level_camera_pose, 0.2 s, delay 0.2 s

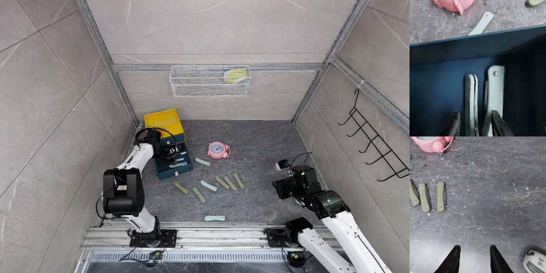R 323 707 324, -16 77 62, 97 0 26, 34. L -169 761 483, 43 87 26, 25 17 -95, 33. Camera 875, -1 76 65, 100 1 0
R581677331484577562597500526034 L458690371543587526525517405033

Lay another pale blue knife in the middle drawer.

R581677331483577562597500526033 L456677364536592517531505405033
